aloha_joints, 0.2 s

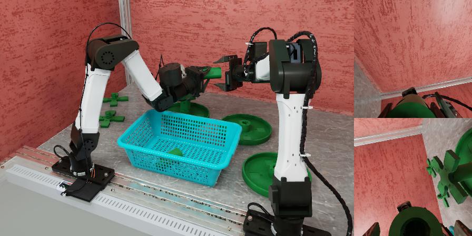R joints 24 112 79 13 -43 85, 455 14 223, 37 90 -25, -23 -17 -96, 77. L joints -34 109 48 71 -12 -81, 446 50 221, 92 -37 14, -18 -7 98, 40. Camera -559 -265 618, 80 35 -49, 40 -92 -1
[-0.602, 1.911, 0.832, 1.235, -0.208, -1.409, 0.41, 0.412, 1.948, 1.382, 0.234, -0.750, 1.487, 0.80]

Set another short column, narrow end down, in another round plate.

[-0.602, 1.911, 0.832, 1.235, -0.208, -1.409, 0.00, 0.415, 1.958, 1.386, 0.257, -0.732, 1.496, 0.81]
